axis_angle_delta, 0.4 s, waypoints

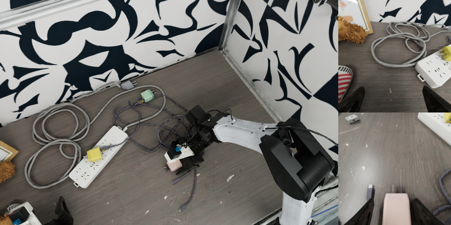R 338 -106 28, -8 78 -62, 100 8 -3, 65. L 386 307 64, 90 -9 -42, -6 -99 10, 95. Camera 164 -9 776, 43 -20 -88, -45 -89 -1

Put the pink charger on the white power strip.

right position: 0.2 0.0 -1.0; rotation: 0.95 -0.31 0.05 1.6; gripper: 6.5
left position: 0.0 0.0 0.0; gripper: 9.5
